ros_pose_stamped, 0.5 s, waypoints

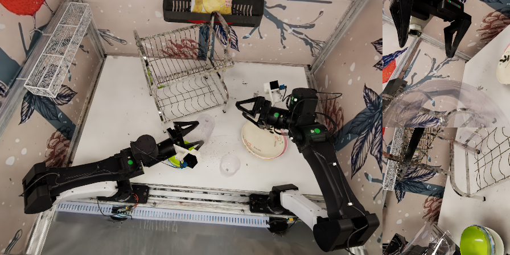R 246 -122 307, 39 86 -32, 21 -42 -88, 90. L 162 26 270, 54 -84 1, -39 -26 -88, 79. Camera -176 32 951, 47 2 -88, 7 -100 1
right_pose: {position: {x: 0.2458, y: -0.1219, z: 0.3065}, orientation: {x: -0.811, y: 0.022, z: -0.226, w: 0.539}}
right_gripper: {position: 0.0901}
left_pose: {position: {x: 0.1616, y: 0.0255, z: 0.2701}, orientation: {x: -0.356, y: 0.606, z: -0.711, w: 0.031}}
left_gripper: {position: 0.0788}

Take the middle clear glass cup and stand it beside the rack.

right_pose: {position: {x: 0.3358, y: -0.0393, z: 0.2401}, orientation: {x: -0.782, y: -0.155, z: -0.437, w: 0.416}}
right_gripper: {position: 0.0904}
left_pose: {position: {x: 0.1895, y: 0.1289, z: 0.2149}, orientation: {x: -0.596, y: 0.581, z: -0.551, w: -0.066}}
left_gripper: {position: 0.0377}
